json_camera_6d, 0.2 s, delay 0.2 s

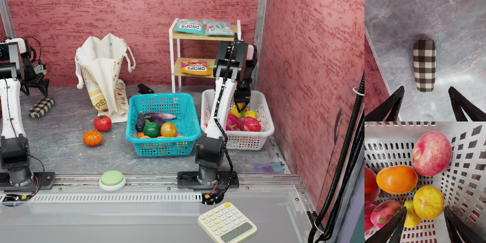R 247 -69 1452, -1 81 58, 10 -58 81, 72. L -638 -122 1487, 4 72 69, 99 8 -14, 84. Camera 761, 0 -86 -52
{"right": {"position": [0.247, -0.069, 1.452], "rotation": [-0.995, -0.069, 0.078, 0.103, -0.576, 0.811], "gripper": 0.072}, "left": {"position": [-0.638, -0.122, 1.487], "rotation": [0.159, -0.686, 0.710, 0.986, 0.081, -0.143], "gripper": 0.084}}

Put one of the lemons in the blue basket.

{"right": {"position": [0.247, -0.036, 1.475], "rotation": [-0.996, -0.062, 0.071, 0.094, -0.595, 0.798], "gripper": 0.072}, "left": {"position": [-0.638, -0.123, 1.487], "rotation": [0.159, -0.687, 0.709, 0.986, 0.081, -0.142], "gripper": 0.084}}
